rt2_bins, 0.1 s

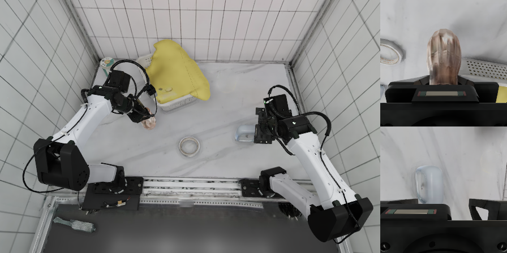R 213 -256 177, 52 7 -85, 85 -3 52, 85. L 267 201 168, 31 -38 -87, 77 64 -1, 44. Camera -200 3 887, 49 1 -87, 2 -100 0

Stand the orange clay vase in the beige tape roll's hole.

0 128 128 128 128 128 128 26 121 116 129 128 126 113 255
